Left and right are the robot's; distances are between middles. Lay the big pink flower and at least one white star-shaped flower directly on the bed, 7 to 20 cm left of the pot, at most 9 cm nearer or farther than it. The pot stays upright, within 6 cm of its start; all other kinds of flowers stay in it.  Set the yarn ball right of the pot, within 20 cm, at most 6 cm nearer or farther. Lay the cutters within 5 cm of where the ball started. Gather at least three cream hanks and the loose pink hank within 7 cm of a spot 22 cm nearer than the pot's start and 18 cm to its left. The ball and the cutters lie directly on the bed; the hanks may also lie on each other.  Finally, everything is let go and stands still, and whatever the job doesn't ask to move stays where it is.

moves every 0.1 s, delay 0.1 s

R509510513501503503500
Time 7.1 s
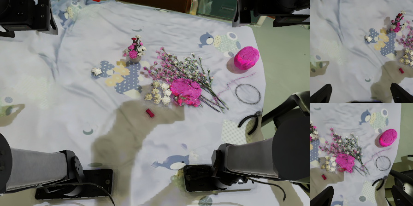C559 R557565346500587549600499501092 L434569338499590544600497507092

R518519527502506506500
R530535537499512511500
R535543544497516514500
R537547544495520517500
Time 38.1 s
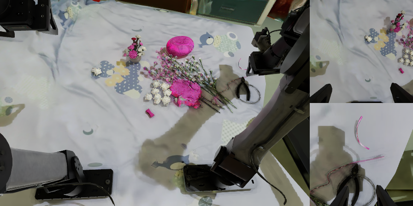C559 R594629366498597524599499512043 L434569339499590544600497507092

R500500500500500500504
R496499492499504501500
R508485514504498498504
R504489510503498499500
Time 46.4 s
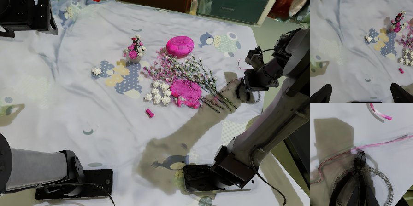C559 R590640354495598521600503508011 L434569339499590544600497507092

R504471505503500497500
R502478501503500498500
R501482501
R502482502503500497500
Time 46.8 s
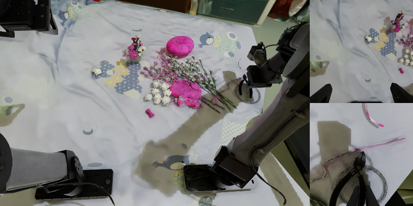C559 R590637355496598521600503508011 L434569339499590544600497507092

R502482503503500497500
R503484503503500497500
R503489503
R502496501
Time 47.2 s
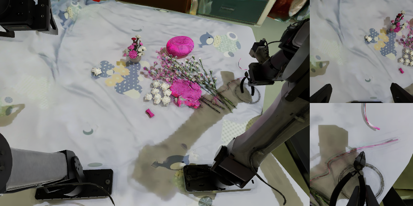C559 R591633355497597524600501508011 L434569339499590544600497507092

hold
hold
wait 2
R502501508499493499500
R503500516499486499500
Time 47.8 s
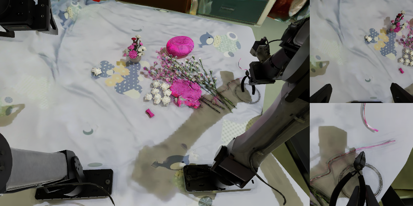C559 R591632356497597524600501508011 L434569339499590544600497507092

R507501529499476498500
R506509535498469498500
R504516536496464499500
R502517535496461500500
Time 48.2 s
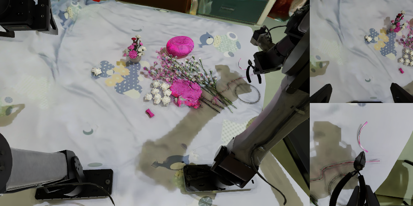C559 R596628366499596527596493529011 L434569339499590544600497507092

R502515536497461501500
R501515536498461501500
R501517538498465502500
R502519539498469502500
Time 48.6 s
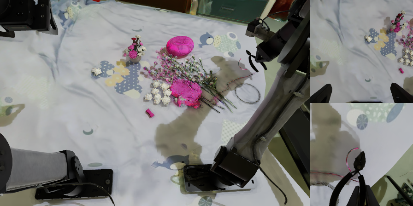C559 R601626381496596527579487560011 L434569339499590544600497507092

R502529536499480503500
R501538529498488503500
R496544515497494505500
R494545508497497505500
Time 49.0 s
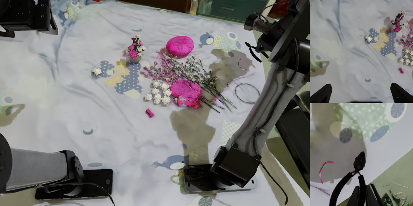C559 R605628394494595529565481574011 L434569339499590544600497507092

R491540501496498505500
R491537499496499506500
R491536499496499506500
R491536499496499505500
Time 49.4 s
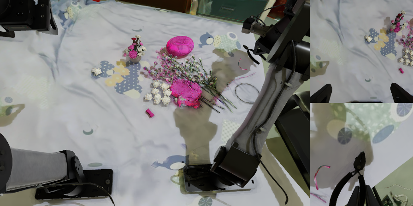C559 R605632395493596528565483575011 L434569339499590544600497507092

R491534499497499505500
R492532500497499505500
R493530501498499505500
R493528502498499504500
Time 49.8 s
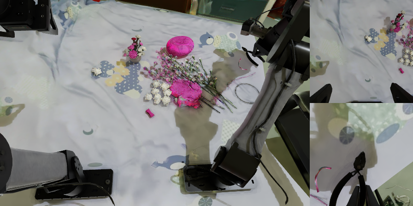C559 R605634394492596526565485575011 L434569339499590544600497507092

R494525501498499504500
R495518500498499503500
R497507500
hold
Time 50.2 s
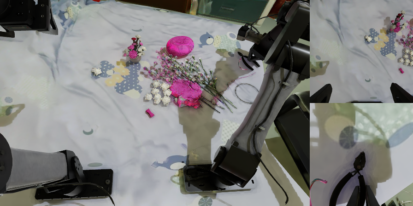C559 R603641394489596524564489576011 L434569339499590544600497507092

R500498500
R500498500
R500498499
R500498499
R500498499
R500498500
R500498500
R500498499
R501498500
R501498500500500500514
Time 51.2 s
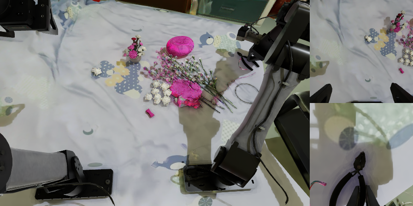C559 R603641395488596524564489576011 L434569339499590544600497507092

R501498500501500500512
R501498501501500500508
hold
hold
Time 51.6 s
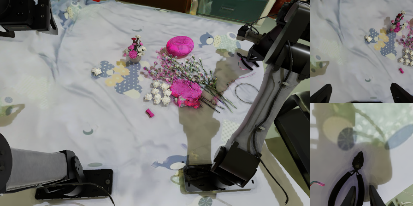C559 R603641395488596525564488576023 L434569339499590544600497507092

hold
R499481489498500501500
R498464479496500502500
R495445473496500502500
R493426471499500500500
R496421476503501498500
R496427480505501497500
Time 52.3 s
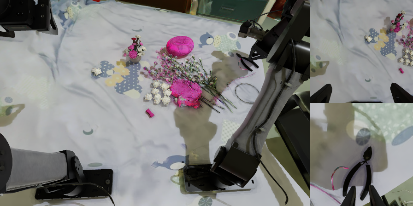C559 R600631389486597522563492577023 L434569339499590544600497507092

R498454485503501498500
R498478488
R499493490
R500496490497501501500
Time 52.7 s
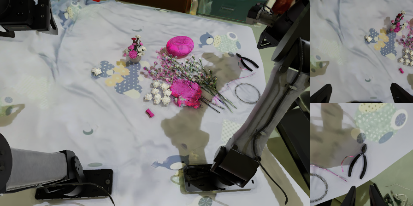C559 R600616388489596527563485576023 L434569339499590544600497507092

R500496491
R501496492
R502496493
R502495496
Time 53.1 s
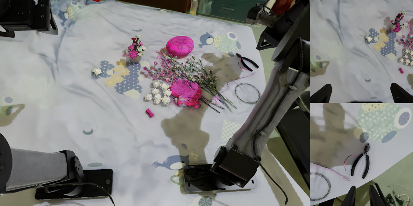C559 R599617386488596525563488577023 L434569339499590544600497507092

R502495498
R501495500
R501495501
R502495502
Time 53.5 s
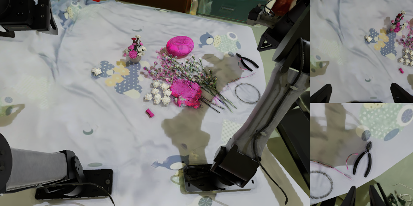C559 R599617385487596524564490576023 L434569339499590544600497507092

R502495502
R501495502
R501496501
R501497501
R501498501
hold
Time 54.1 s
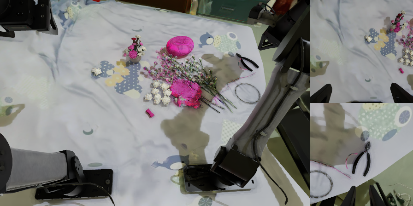C559 R599615385488596525564488576023 L434569339499590544600497507092

hold
R500502500
R500502500
R500502500
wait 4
L509510501501492499460
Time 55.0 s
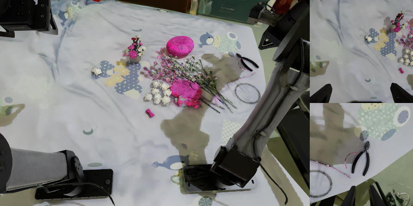C559 R600615385489596525564488576023 L434569339499590544600497507092

L518520502501484498460
L533535499500479497463
L539539498500475497483
L543542497500473496492
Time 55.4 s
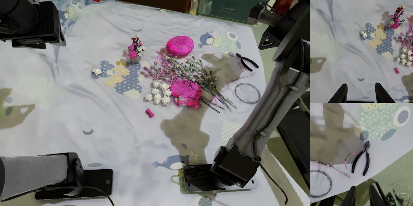C559 R600615385489596525564488576023 L442576338500592540599495512044

L544543498500471496500
L545544499499470496500
L547545499499469496500
L548548500498469497500
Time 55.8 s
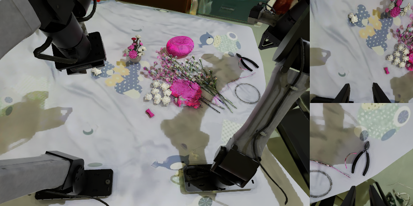C559 R600615385489596525564488576023 L463593333498595532595492530036

L549553500496470497500
L549554498496472498500
L549553497496473499500
L546551496497477501500
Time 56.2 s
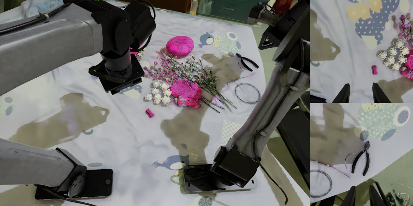C559 R600615385489596525564488576023 L482610330495597523587493549036

L543550495497480502500
L533542494498486504500
L525536493498491505500
L513521497500494504500
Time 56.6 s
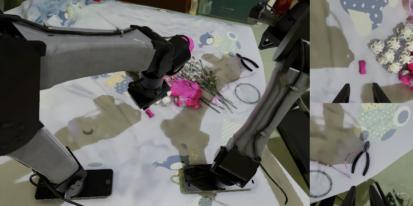C559 R600615385489596525564488576023 L497626328491598516580498561036

L505509501501496503500
L499501503502496503500
L497500502501497503500
L497500502501498504500
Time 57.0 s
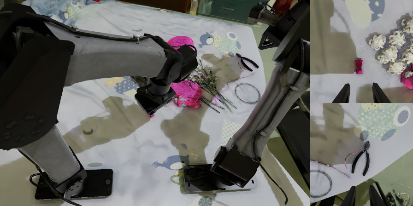C559 R600615385489596525564488576023 L500630327490598515578498563036

L497500502501499504500
L496500502501499504500
L495500500500500504500
L495500499500500503500
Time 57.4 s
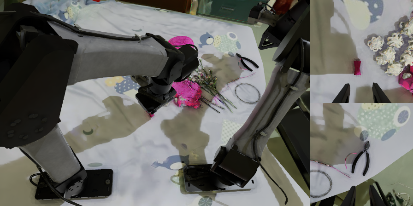C559 R600615385489596525564488576023 L500630328489598516577498564036

L496500498
L497500497
L498500497
L498500498
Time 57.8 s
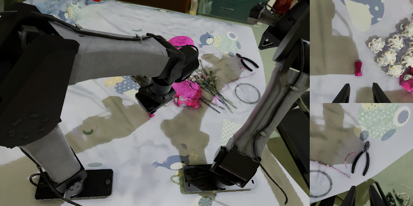C559 R600615385489596525564488576023 L499630328487598516577499564036

hold
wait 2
L500512505501501498500
L500525510502502497500
L498532508502501498500
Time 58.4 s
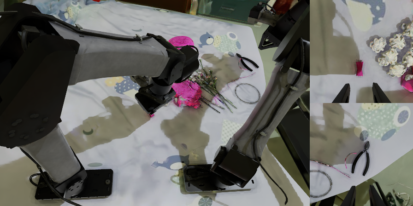C559 R600615385489596525564488576023 L499630327487598516577500564036

L496534504500501499500
L496525503
L496518503500501499500
L497512503
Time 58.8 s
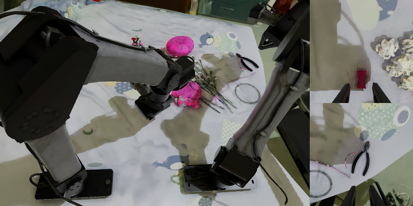C559 R600615385489596525564488576023 L498638327486598515577501564036

L498509504
L497508503
L497507503
L496507502
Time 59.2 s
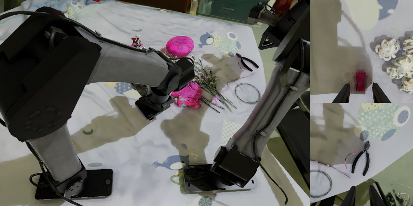C559 R600615385489596525564488576023 L498639327487598516577500563036

L496507502
L497506502
L500503501
hold
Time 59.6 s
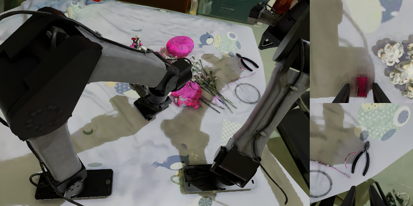C559 R600615385489596525564488576023 L497641328486598516577501563036

hold
hold
hold
L500499500500500500495
L499499501500500500495
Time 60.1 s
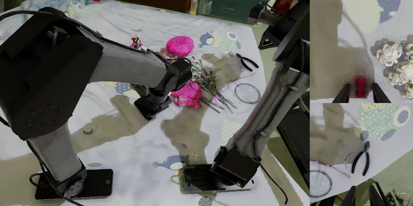C559 R600615385489596525564488576023 L497641328487598516578500563035

L499499501500500500492
L499499501500500500492
L500499501500500500492
L500499500500500500492
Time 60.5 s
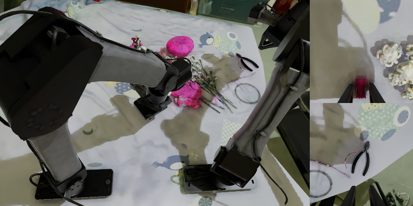C559 R600615385489596525564488576023 L497641328487598516578500563024

L500499500500499500492
L500499500500499500492
L500499500500500500492
L500499500500500500494
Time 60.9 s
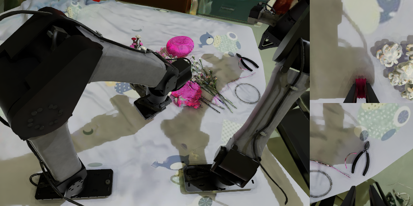C559 R600615385489596525564488576023 L497641328487598516578500563014

L500499500500500500494
L500499500500500500495
L500499500500500500495
L495481496498500502506
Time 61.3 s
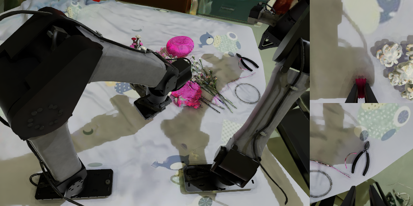C559 R600615385489596525564488576023 L497641328487598516578500563012

L490462492496501505500
L485452497498504502500
L483448504502507498500
L459463505502510497500
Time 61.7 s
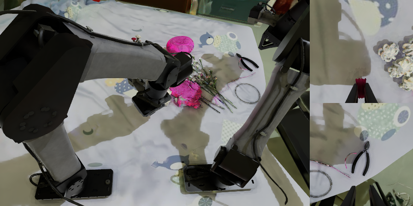C559 R600615385489596525564488576023 L495634328485598514579503562011

L441479505502512498500
L425493500500513500500
L424498499499515500500
L430498504501516498500
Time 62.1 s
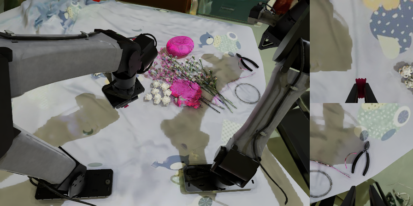C559 R600615385489596525564488576023 L473627329485598515580503559011

L433498508503517497500
L435499511505515497500
L438500515507513497500
L453510516508509497500
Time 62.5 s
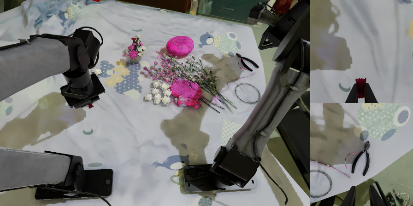C559 R600615385489596525564488576023 L446628329486598513582505557011

L468520517509507498500
L488526513507506498500
L498527511505504498500
L503520509504503498500
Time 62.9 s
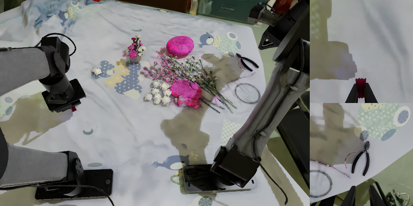C559 R600615385489596525564488576023 L433634329486598514582504556011

L504514507504502497500
L504508508504502497500
L504504509504501498500
L504502509504501498500
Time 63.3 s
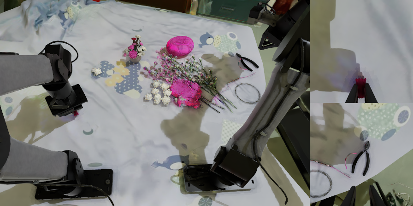C559 R600615385489596525564488576023 L433640328487598513583504555011

L504501508504501498500
L504501508504501498500
L504501507504501498500
L504500506503501498500
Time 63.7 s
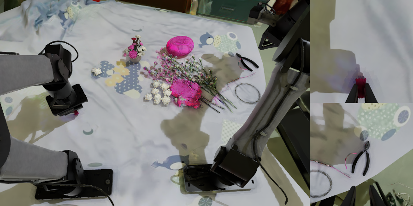C559 R600615385489596525564488576023 L433640329487598514583503555011

L503500504
L502500503
L502500502
hold
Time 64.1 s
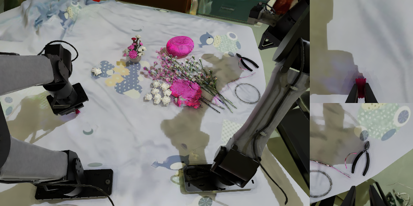C559 R600615385489596525564488576023 L434640330489598516583501555011

hold
hold
L500500499500500500515
L500500500500500500515
